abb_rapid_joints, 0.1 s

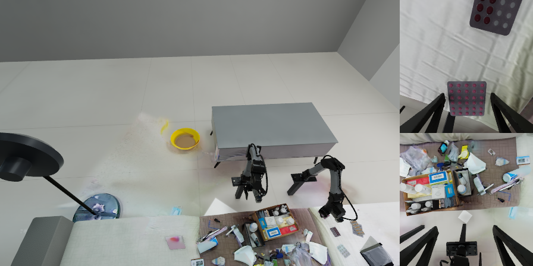R joints -13 77 99 -84 -7 -11, 273 -323 310, 47 0 -88, -2 -100 -1, 93. L joints 4 101 55 -33 -4 -21, 327 313 8, 18 8 -98, 42 -91 0, 77. Camera 758 -725 1601, -65 4 -76, 6 100 0
T_ROB_R: MoveAbsJ [-13.3,76.7,98.7,-84.5,-6.5,-10.5], vmax, fine, tool0;
T_ROB_R: g_MoveTo 93.1;
T_ROB_L: MoveAbsJ [4.0,100.8,55.0,-33.5,-3.9,-20.9], vmax, fine, tool0;
T_ROB_L: g_MoveTo 77.3;

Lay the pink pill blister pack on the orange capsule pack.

T_ROB_R: g_MoveTo 93.2;
T_ROB_L: MoveAbsJ [3.9,100.9,54.5,-33.4,-4.3,-21.5], vmax, fine, tool0;
T_ROB_L: g_MoveTo 66.9;
